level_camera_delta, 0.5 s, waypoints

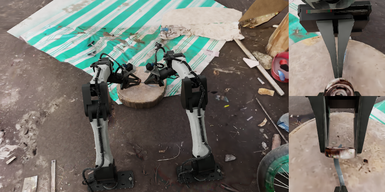R -2 781 607, -86 49 -14, -15 2 99, 1. L -54 759 600, 92 37 10, 11 0 -99, 30. Camera 878, -2 83 55, 100 2 0

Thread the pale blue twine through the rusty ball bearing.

R500500500500500500499 L504505500499500500470
